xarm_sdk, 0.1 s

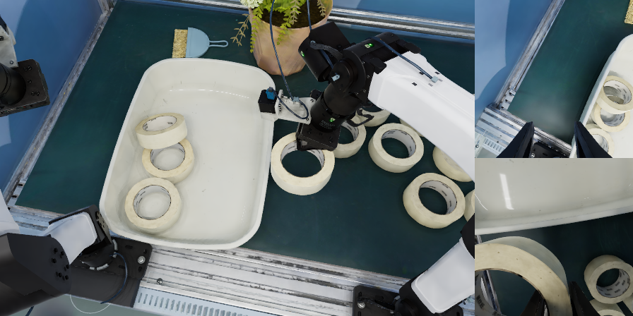R 253 -60 164, 3 24 -97, 99 -10 0, 22. L 189 420 262, 43 23 -87, 49 -87 1, 42. Camera -117 -1 746, 47 9 -88, 19 -98 0
right.set_servo_cartesian([253.4, -59.7, 164.4, 179.9, -13.7, 84.0])
right.set_gripper_position(200)
left.set_servo_cartesian([188.8, 420.2, 261.6, 179.5, -29.2, 29.3])
left.set_gripper_position(382)

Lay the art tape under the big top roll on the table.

right.set_servo_cartesian([259.7, -102.5, 171.0, 180.8, -15.1, 86.6])
right.set_gripper_position(0)
left.set_servo_cartesian([188.8, 420.0, 261.5, 179.5, -29.2, 29.3])
left.set_gripper_position(379)
